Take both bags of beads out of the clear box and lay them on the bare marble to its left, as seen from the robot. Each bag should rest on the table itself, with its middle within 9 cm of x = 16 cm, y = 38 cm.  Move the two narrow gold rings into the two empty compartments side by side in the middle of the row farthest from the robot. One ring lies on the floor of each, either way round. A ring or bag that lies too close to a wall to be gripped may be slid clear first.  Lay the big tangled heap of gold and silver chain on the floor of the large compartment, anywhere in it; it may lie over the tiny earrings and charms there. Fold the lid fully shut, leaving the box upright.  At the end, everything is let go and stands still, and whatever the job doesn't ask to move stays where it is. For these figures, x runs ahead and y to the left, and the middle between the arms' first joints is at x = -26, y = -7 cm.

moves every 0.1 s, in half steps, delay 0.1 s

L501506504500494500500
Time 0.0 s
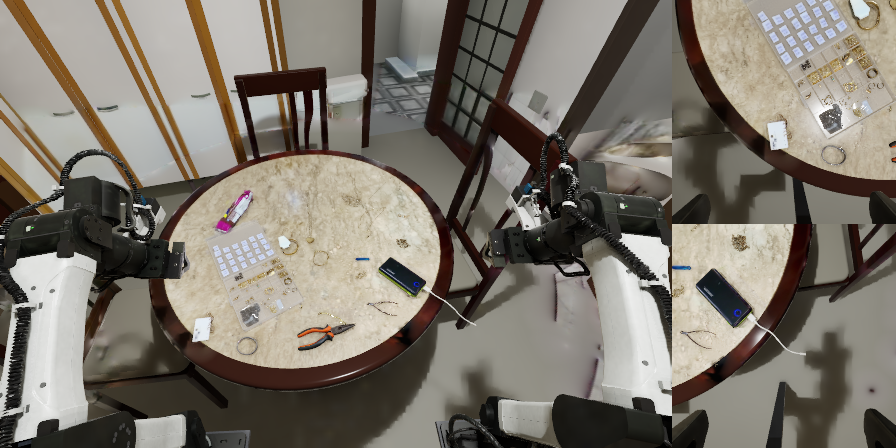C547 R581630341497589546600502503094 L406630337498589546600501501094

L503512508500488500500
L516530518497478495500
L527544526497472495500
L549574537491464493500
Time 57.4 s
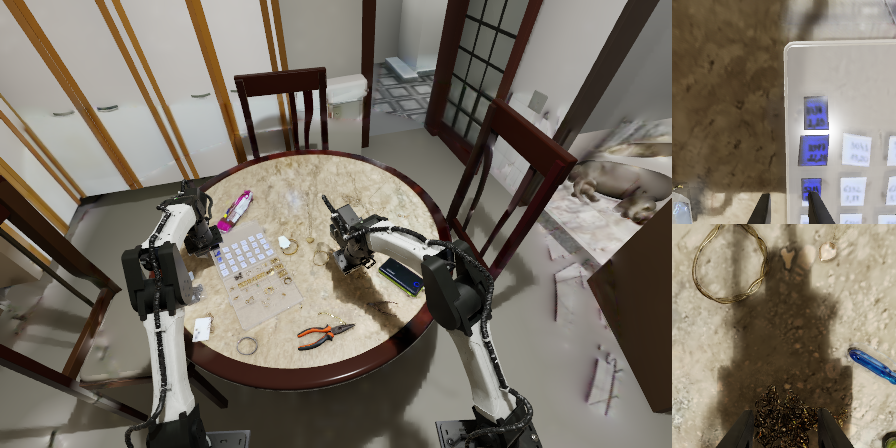C547 R498695380484594529586499552039 L392698398490598516586500550023

R343422453522510515500
R343434451518510515500
R355462441511508508500
R365482428504508503500
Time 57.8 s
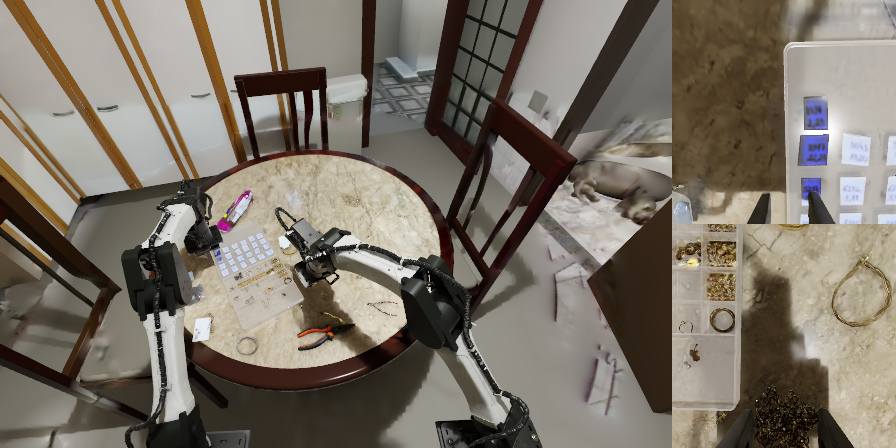C547 R472688368479591535584498554039 L392698398490598517586500550023

R382492437500506502500
R400494447498506502500
R433506474495506503500
R454520493493508503500
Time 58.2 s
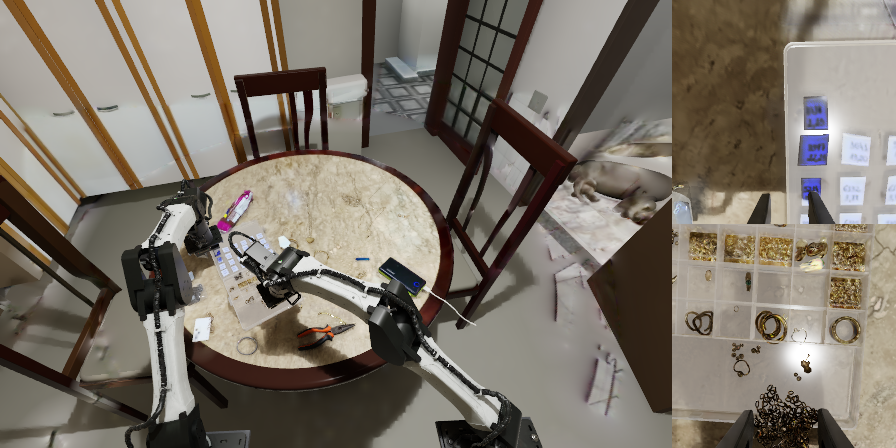C547 R450692357477591533582499558039 L392698398490598517586500550023

R483518506495508503500
R491506509499508506500
R491480509501506508500
R486460512504506513500
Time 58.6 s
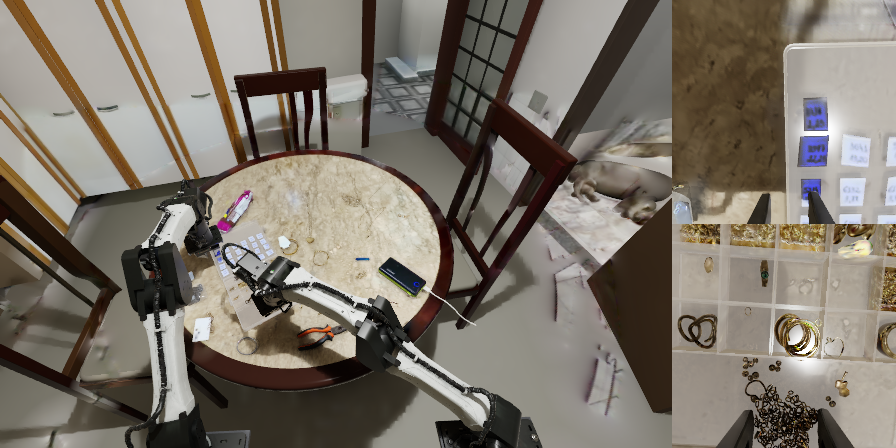C547 R447701356481593531582498557039 L392698398490598517586500550023

R484458512504506513500
R484458512504506513500
R486458512504506513500
R486458512504506513500
R488464510503506510500
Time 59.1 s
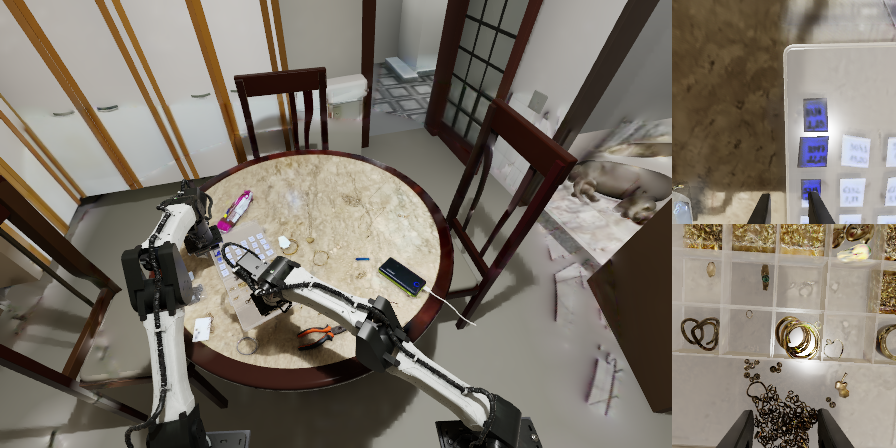C547 R446700356479592532583499556039 L392698398490598517586500550023

R493478507501504506500
R497486506
R497488504
R497490504
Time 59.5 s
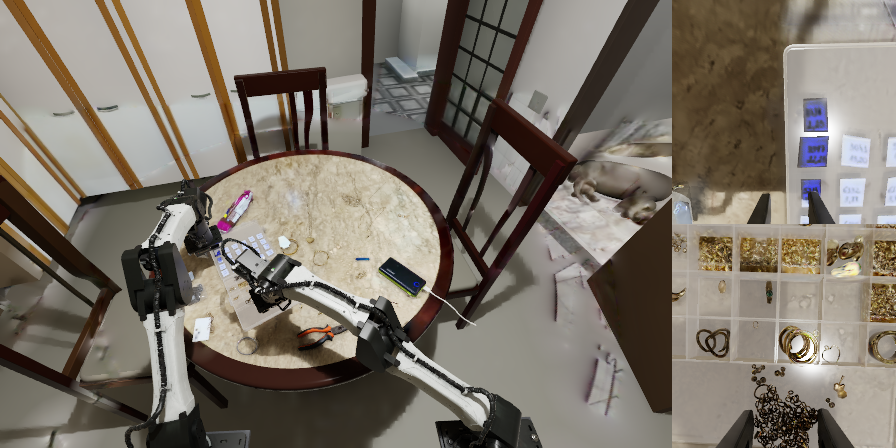C547 R446698357477592533584501555039 L392698398490598517586500550023

R496490501
R496490501
R496492499
R496492499
R496492499
R496492499
R496492499
R496492499
R496494499
R496492501
R498492502
R498494502
R498494502
R498494502
R503498507
R506504511500502500500
R508510511
R510516512498502498500
R507522507
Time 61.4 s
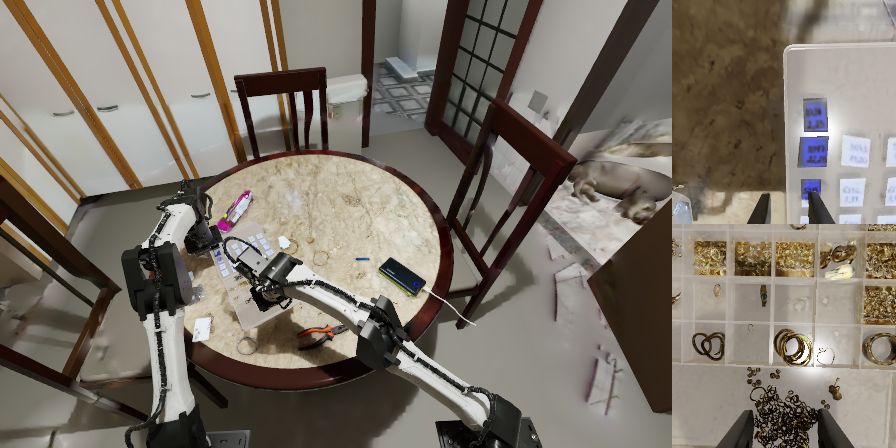C547 R446697358477592533584502554039 L392698398490598517586500550023

R506528503499500496500
R506532501497500493500
R506538499497500493500
R506538499497500493500
R504536499497500493500
R504536499497500493500
R506536499497500493500
R506536499497500493500
R504536499497500493500
R504536499497500493500
R504534499497500493500
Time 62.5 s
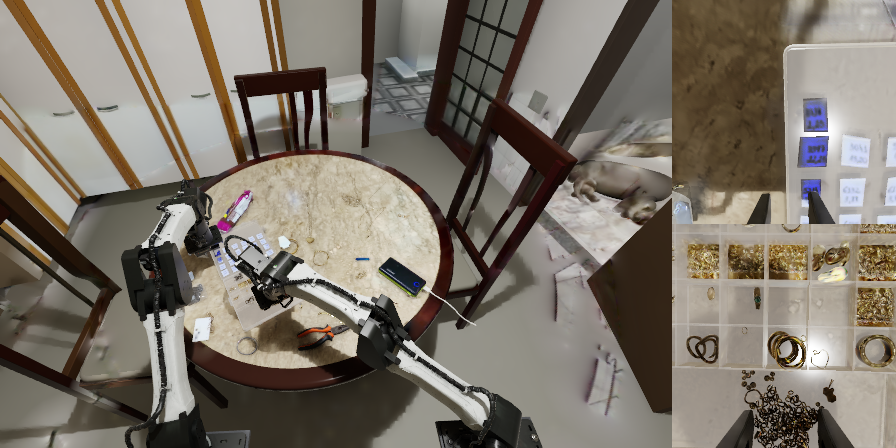C547 R447698359477592533584502554039 L392698398490598517586500550023

R504532499
R504522501
R502508502
hold
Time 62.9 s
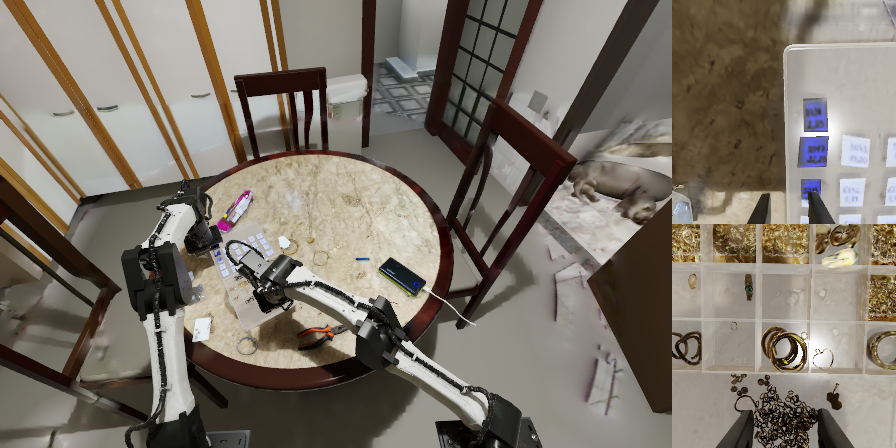C547 R447702358480593532584500554039 L392698398490598517586500550023

hold
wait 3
R500498502500500500514
R500498502500500500509
hold
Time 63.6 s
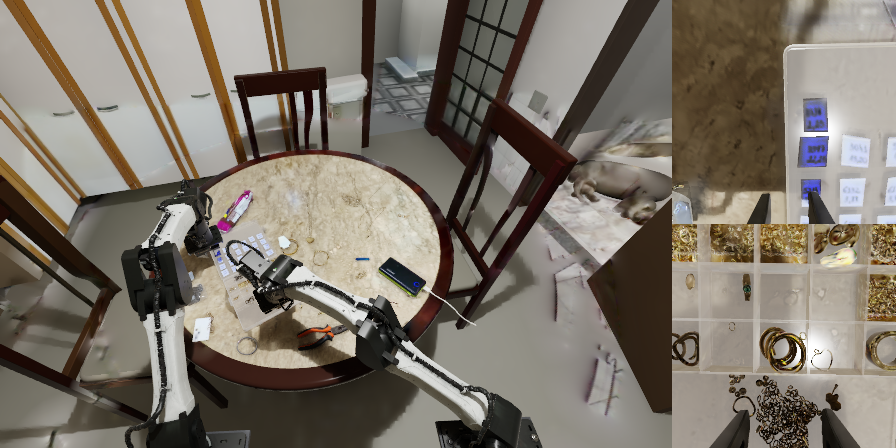C547 R448702359480593532585500553047 L392698398490598517586500550023

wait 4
R496474501503500505500
R492450503505500509500
R489428505508500511500
R487406506510500516500
R487396506512500518500
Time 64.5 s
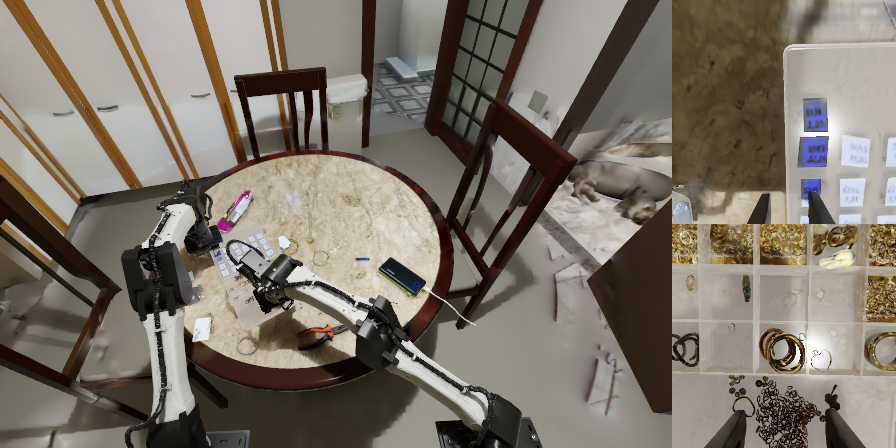C547 R447702359479593532585501553048 L392698398490598517586500550023

R489388506512500518500
R491392505510500516474
R494402501508500513474
R498420500506500511487
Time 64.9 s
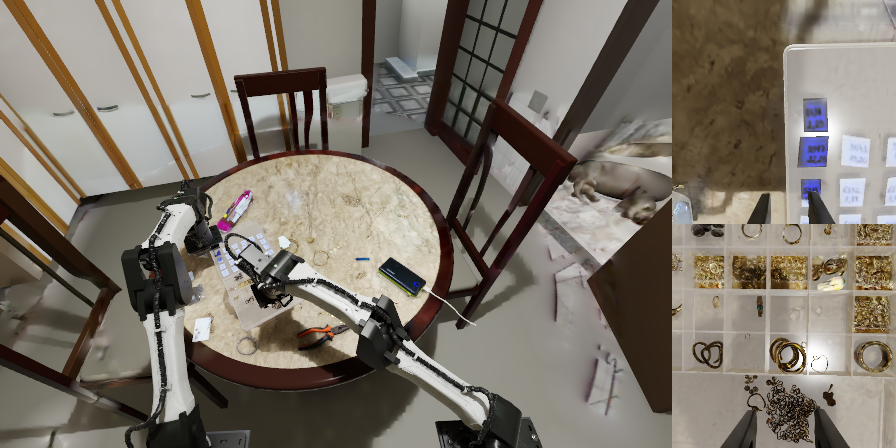C547 R446695360475590535584503553029 L392698398490598517586500550023

R500436498505500507500
R500450498503500507500
R500454498503500505500
R500454498503500505500
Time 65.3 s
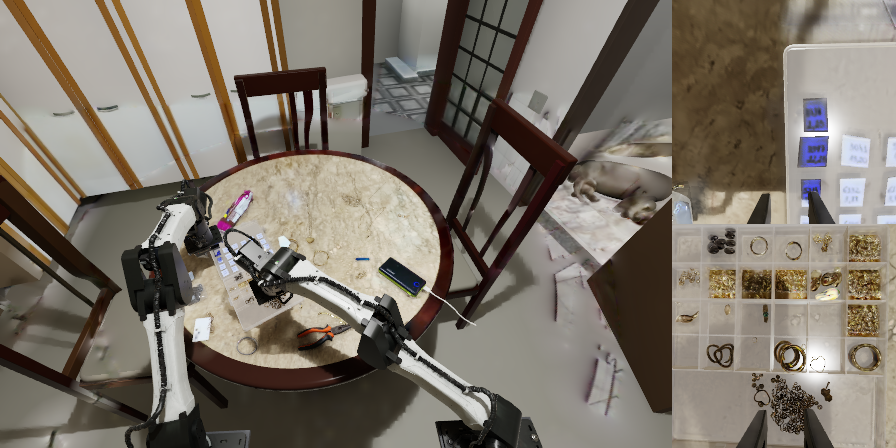C547 R445692360473590535584504553022 L392698398490598517586500550023

R500452498503500505500
R500456498503500505500
R500468498
R500490498
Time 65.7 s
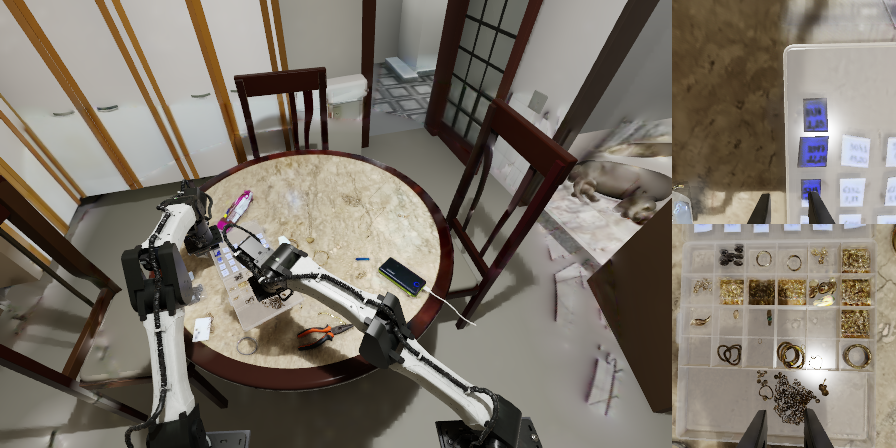C547 R445686360471588537584505554022 L392698398490598517586500550023

R502508498
R502516498
R500512498
R500508498
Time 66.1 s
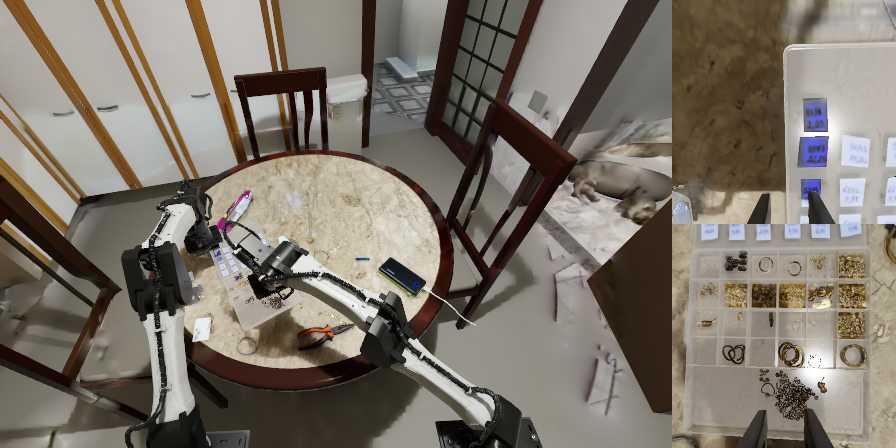C547 R446685360471588537584505554022 L392698398490598517586500550023

R500508498
R500508500
R502508500
R502508500
R502508500
R500506500
R500506500
R500506500
R500506500
R500506500
R502506500
R502506500
R500506502
R499506506
R498506512504500501500
R495508518506500503500
R495510523508500503500
R493512531511500506500
R497516538515500508500
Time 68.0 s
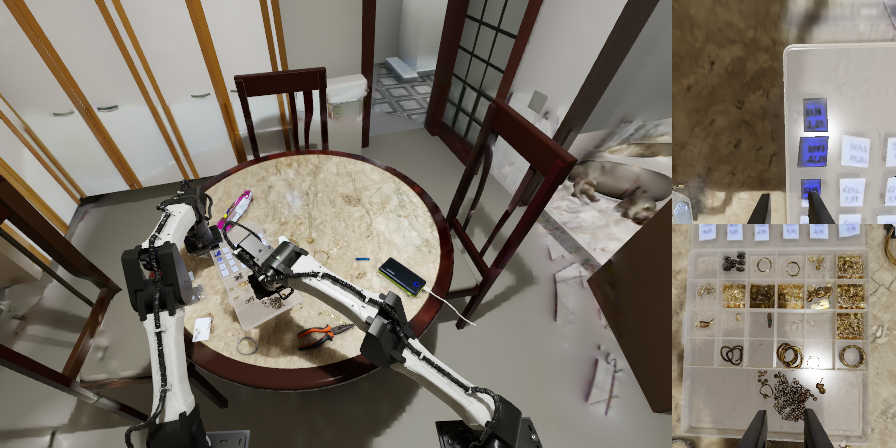C547 R446686360471588538584505553022 L392698398490598517586500550023

R502512543519500509500
R517514539519500507500
R532520529516500502500
R535518523519500507500
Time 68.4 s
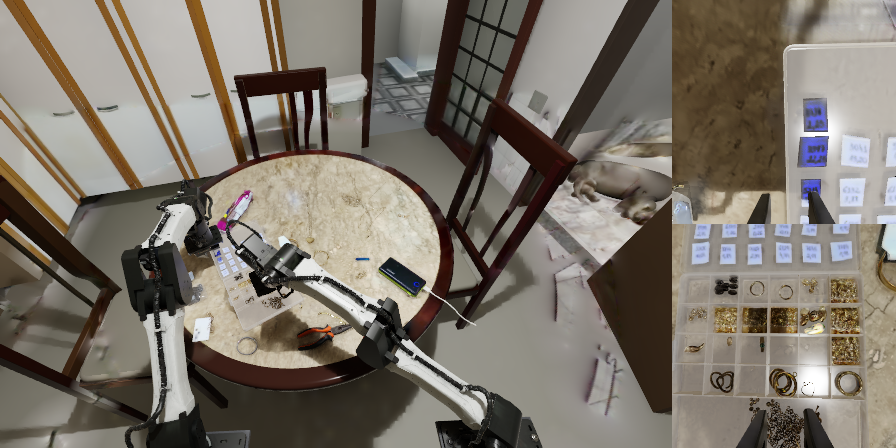C547 R445688366469585543585504553022 L392698398490598517586500550023

R540520518521498511500
R549524513524498514500
R561528513528498516500
R575534511532500519500
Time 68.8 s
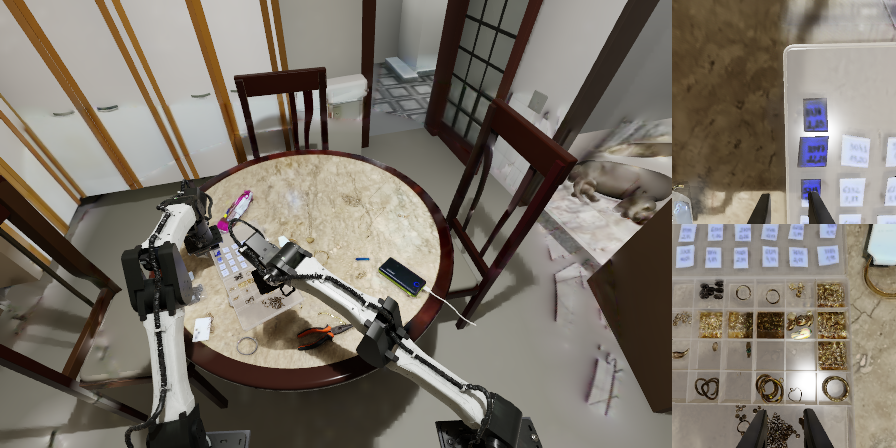C547 R446688368471584545585502552022 L392698398490598517586500550023

R590536507534500519500
R602534505537502522500
R611530504541502524500
R617530501543502526500
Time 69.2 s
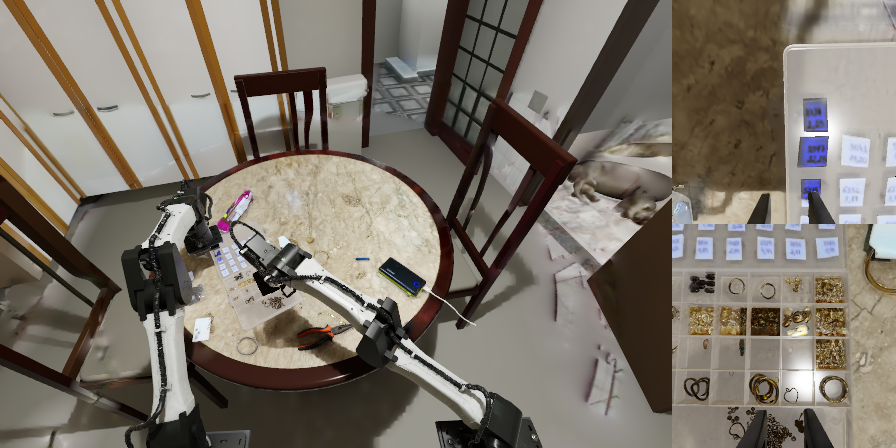C547 R447690368472585545585500553022 L392698398490598517586500550023

R623530500545502527500
R624532498545502527500
R624532498545502527500
R623530500544502529500
R623532500544502529500
R624532498544502529500
R623532500544502529500
R623532500544502529500
R623532500545502527500
R623532500544502529500
R623532500544502529500
R623532500544502529500
R623532500544502529500
R623532500544502529500
R623532500545502527500
R623532500544502529500
R623532500544502529500
R623532500545502527500
R623532500545502527500
R623532500545502527500
R623532500544502529500
R623532500545502527500
R623532500545502527500
R623532500545502527500
R623532500545502527500
R623532500545502527500
R623532500545502527500
R623532500545502527500
R497482506500500502500
R499478508499498504500
R501484506
R506504501494498497500
R509534495491498491500
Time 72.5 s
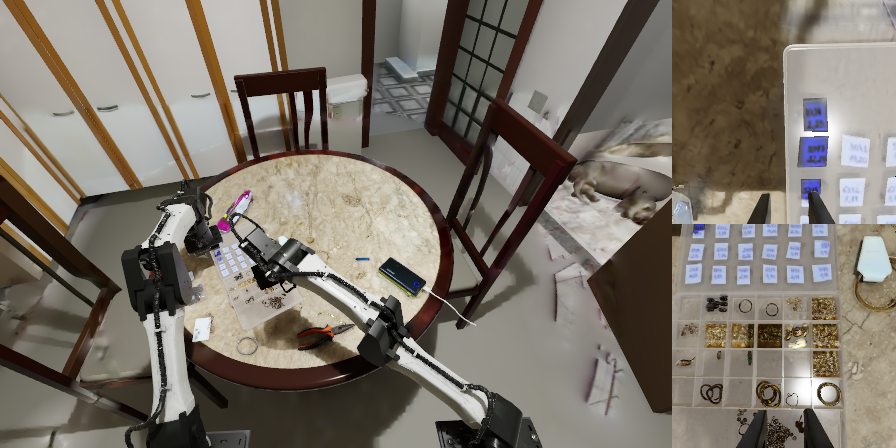C547 R446683370468582548585503552022 L392698398490598517586500550023

R509548491490496488500
R509550491490496486500
R509550491490496486500
R509552491488496486500
R512558490488498486500
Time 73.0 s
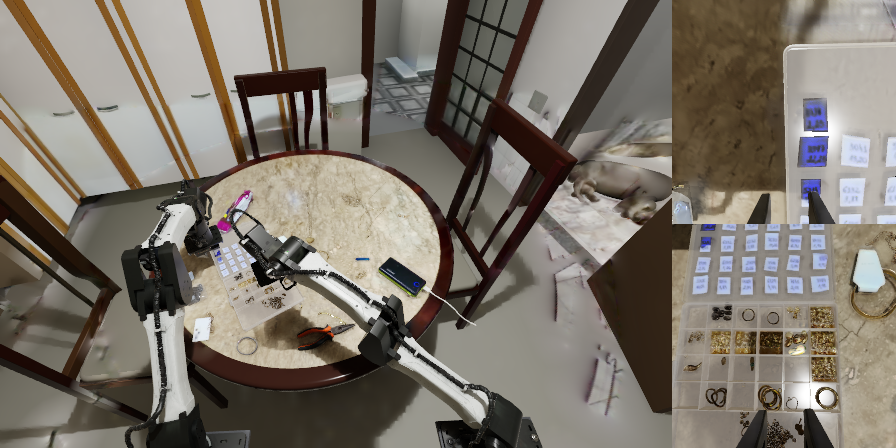C547 R445680371466580549585504553022 L392698398490598517586500550023

R514572488486498482500
R516588486485498480500
R518594484483500477500
R518582486485500480500
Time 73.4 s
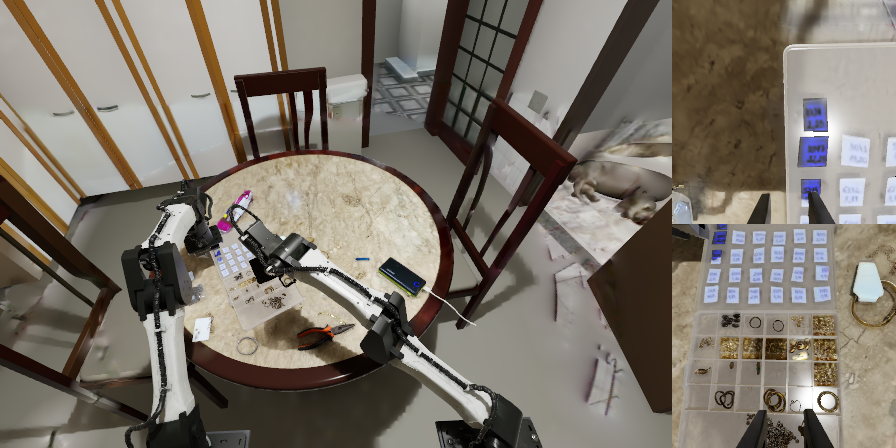C547 R445679371465580549584505553022 L392698398490598517586500550023

R516566488488500484500
R511542492492500489500
R507518497497500495500
R504510499
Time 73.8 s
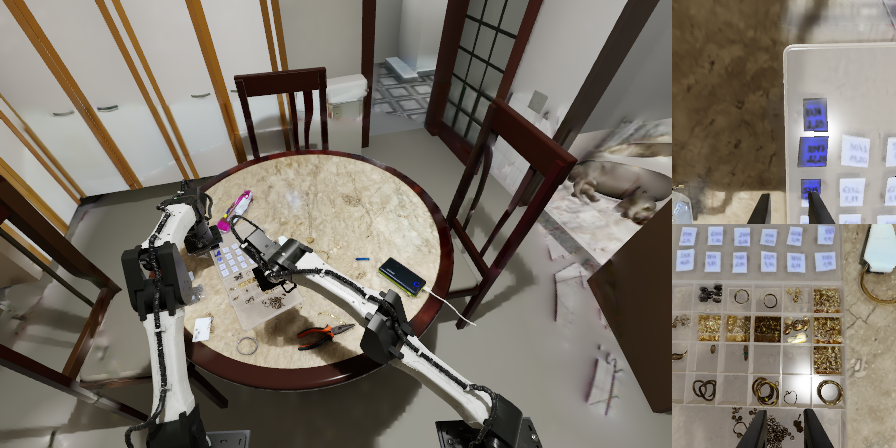C547 R446688369470585544584501554022 L392698398490598517586500550023

hold
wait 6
R506498501498500498500
R510500501497502495500
R520500501493502495500
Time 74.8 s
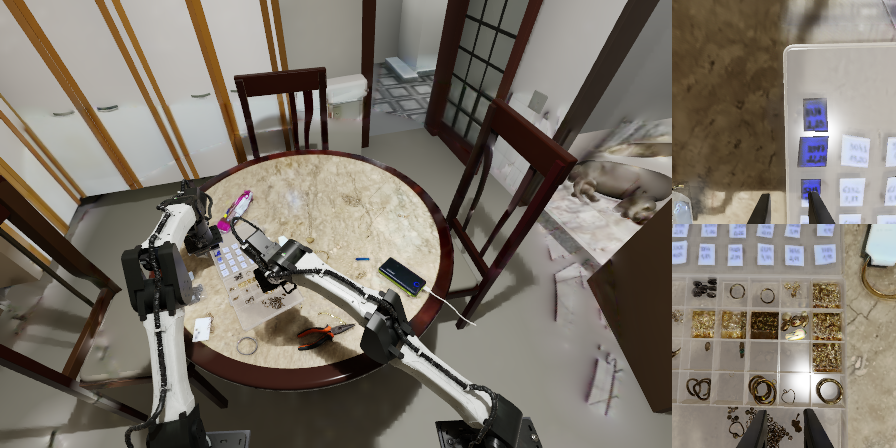C547 R447689369472586543585501553022 L392698398490598517586500550023

R529496498489500492500
R539496494485500490500
R548498487482500487500
R553506479478500483500
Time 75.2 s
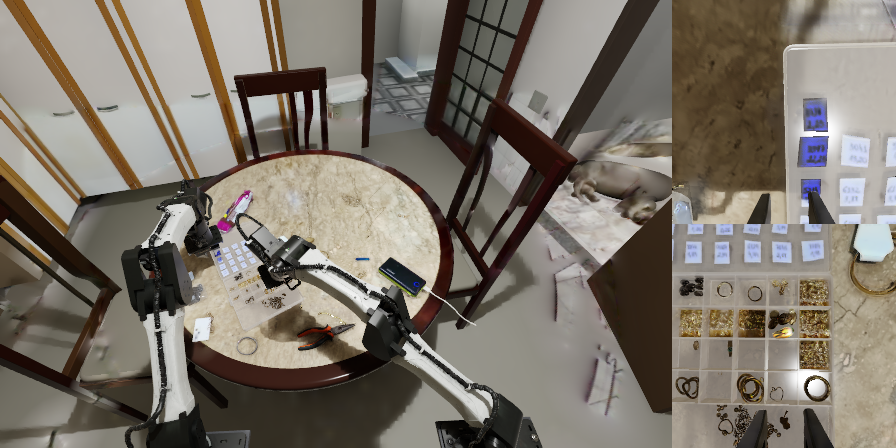C547 R450688371473587541585502552022 L392698398490598517586500550023

R556512474476500482500
R557516468477500480500
R557516466477500480500
R553516465480498483500
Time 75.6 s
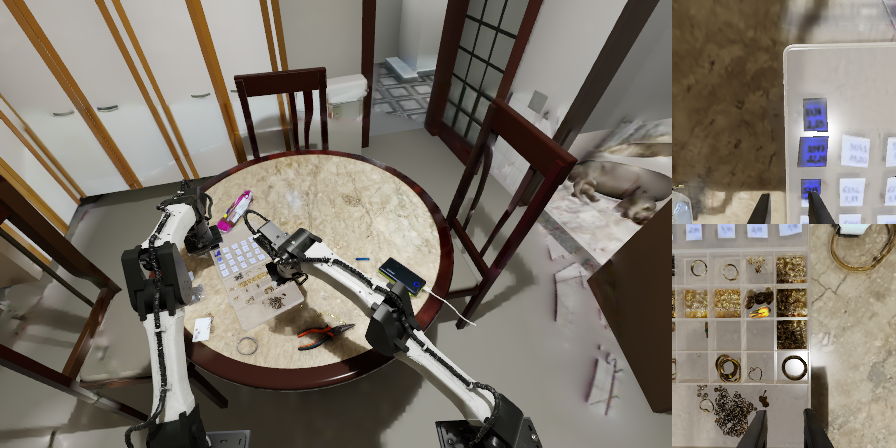C547 R457689370477591535586502551022 L392698398490598517586500550023

R549514467482498485500
R532512476489498492500
R505504495
R499518496498498500500
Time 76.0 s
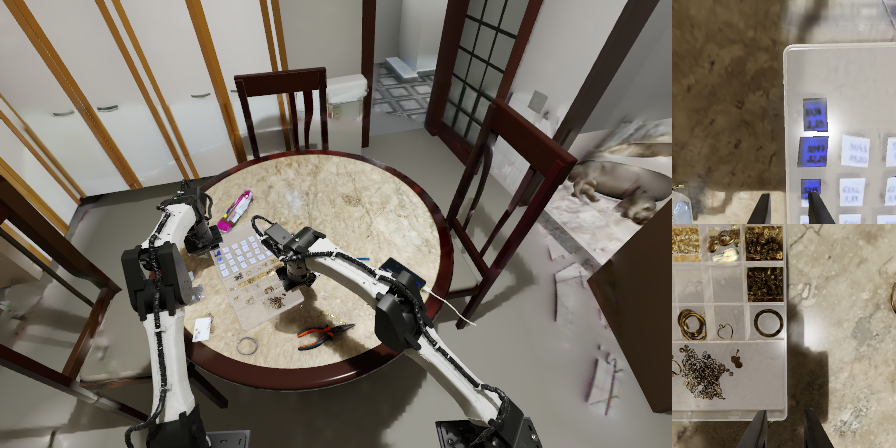C547 R465691365485595526586499551022 L392698398490598517586500550023

R499524496
R496516499
R499518496
R501514496
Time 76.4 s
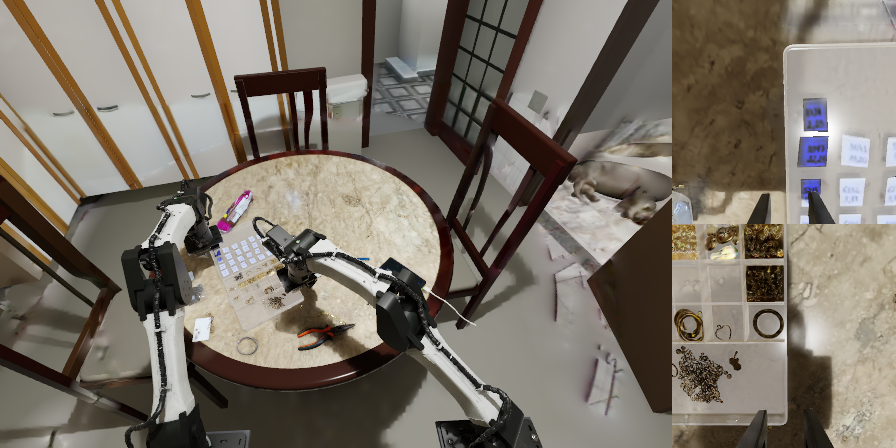C547 R464693365484595526586500551022 L392698398490598517586500550023

R501514494
R501512494
R503512494
R503512494
R503512494
R503510494
R503510494
R503510496
R503510496
R503510496
R503510496
R503510496
R503508496
R503508496
R502508498
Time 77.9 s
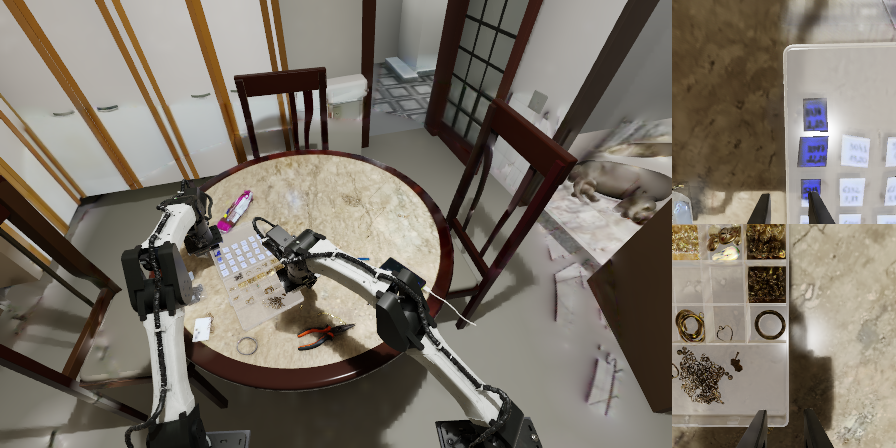C547 R464693365484595526586500552022 L392698398490598517586500550023

R502508500
R500506500
hold
hold
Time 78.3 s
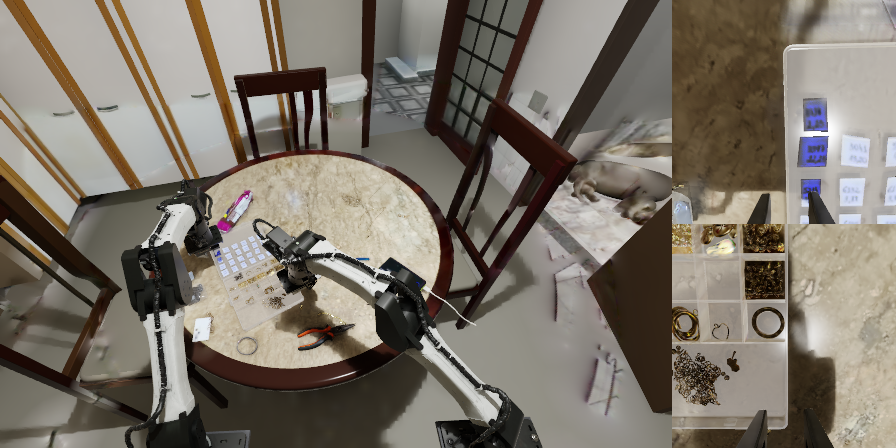C547 R465694365485596525586500552022 L392698398490598517586500550023

R498494502
R498494502
R498496502
R500496502
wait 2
